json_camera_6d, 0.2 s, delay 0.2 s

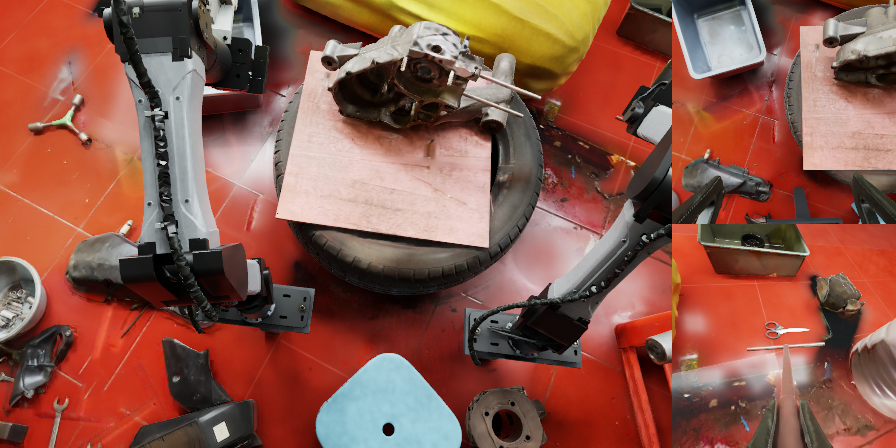R 677 -240 919, 66 -26 70, 70 55 -46, 18. L -155 -222 656, 7 -15 99, 99 13 -5, 93. Camera 1066, 0 -36 -93
{"right": {"position": [0.677, -0.240, 0.919], "rotation": [0.269, -0.796, -0.543, 0.699, 0.549, -0.458], "gripper": 0.018}, "left": {"position": [-0.155, -0.222, 0.656], "rotation": [0.118, -0.981, -0.153, 0.990, 0.128, -0.053], "gripper": 0.093}}

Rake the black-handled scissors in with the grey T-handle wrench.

{"right": {"position": [0.723, -0.263, 0.938], "rotation": [0.194, -0.614, -0.765, 0.680, 0.646, -0.347], "gripper": 0.005}, "left": {"position": [-0.155, -0.222, 0.656], "rotation": [0.118, -0.981, -0.153, 0.990, 0.127, -0.053], "gripper": 0.093}}
